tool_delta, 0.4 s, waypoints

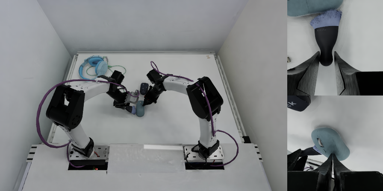R 3 813 394, -44 90 -1, 79 38 -49, 0. L -115 805 374, 50 86 -14, -20 -4 -98, 25. Camera 856, 0 87 49, 100 0 0

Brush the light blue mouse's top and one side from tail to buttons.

R504523516489503502500 L506466499502506502475
